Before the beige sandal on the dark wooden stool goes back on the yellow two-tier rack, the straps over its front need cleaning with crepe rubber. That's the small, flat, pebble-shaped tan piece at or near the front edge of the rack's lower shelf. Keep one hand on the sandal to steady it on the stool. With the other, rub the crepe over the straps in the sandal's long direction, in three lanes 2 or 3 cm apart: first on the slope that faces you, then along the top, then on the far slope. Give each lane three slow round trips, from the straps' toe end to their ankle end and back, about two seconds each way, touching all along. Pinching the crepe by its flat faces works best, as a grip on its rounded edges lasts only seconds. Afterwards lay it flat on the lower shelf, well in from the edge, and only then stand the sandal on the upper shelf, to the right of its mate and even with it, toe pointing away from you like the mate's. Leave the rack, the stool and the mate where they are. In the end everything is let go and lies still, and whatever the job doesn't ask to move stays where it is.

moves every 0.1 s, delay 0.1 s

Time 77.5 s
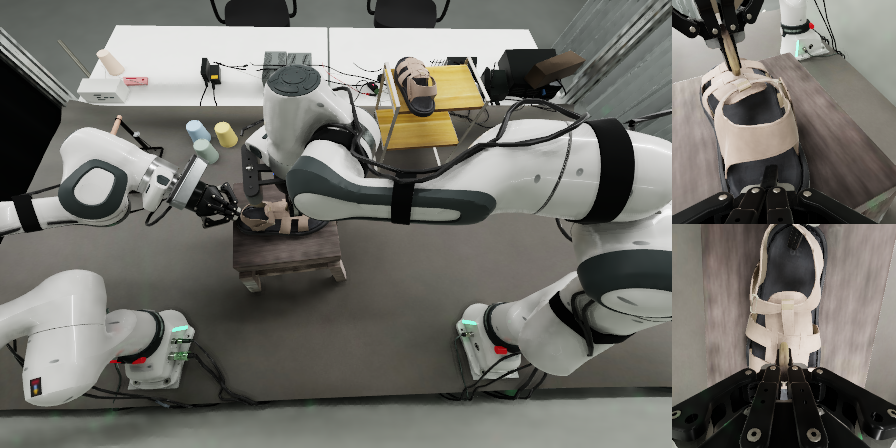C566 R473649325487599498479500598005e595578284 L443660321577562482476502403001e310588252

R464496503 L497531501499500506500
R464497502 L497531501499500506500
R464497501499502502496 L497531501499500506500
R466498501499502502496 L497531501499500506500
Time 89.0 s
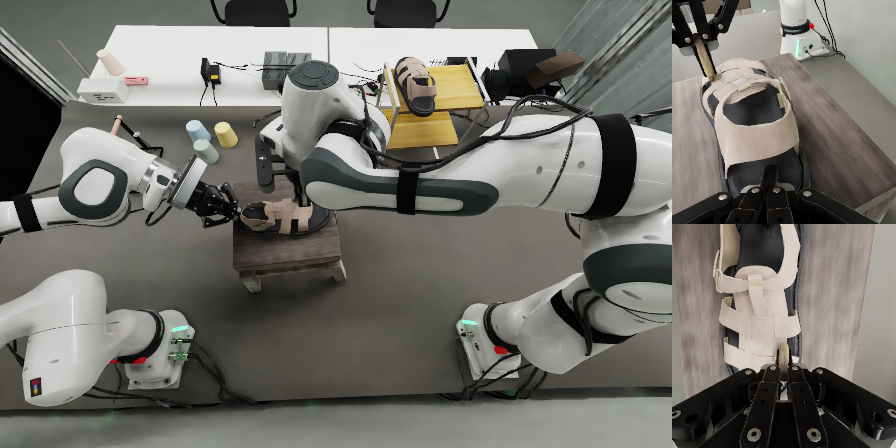C566 R478652333484599499481498598005e598576284 L443660321577562483476502403001e310588252

R516506494 L497531501499500506500
R516506495 L497531501499500506500
R514506495 L497531501499500506500
R511506494 L497531501499500506500
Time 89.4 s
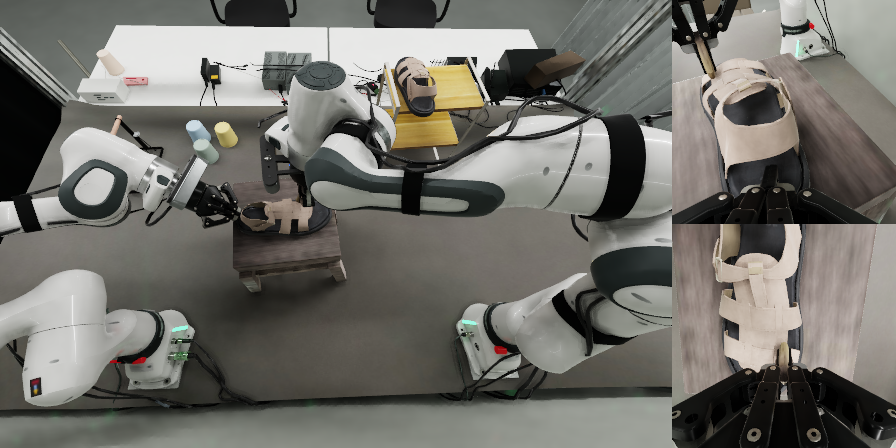C566 R480652333484599499481498598005e600576283 L443660321577562483476502403001e310588252

R509505494 L497531501499500506500
R508505494 L497531501499500506500
R508505494 L497531501499500506500
R508505494 L497532501499500506500
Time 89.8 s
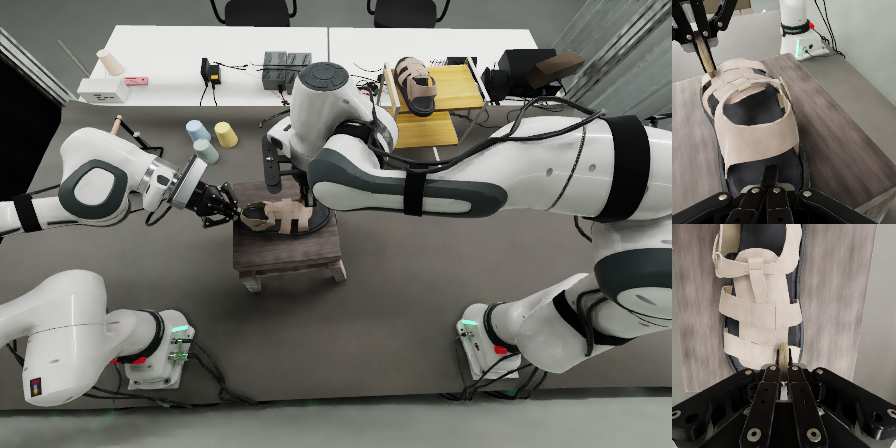C566 R481652333484599499481498598005e600575283 L443660321577562483476502403001e310588252

R508505494 L497531501499500506500
R508505494 L497531501499500506500
R500505492 L497531501499500506500
R493505490 L497531501499500506500
R487503489 L497531501499500506500
R481501488 L497531501499500506500
R477500488 L497531501499500506500
R473499488 L497531501499500506500
R469499489 L497531501499500506500
R467499492 L497531501499500506500
R466498494 L497531501499500506500
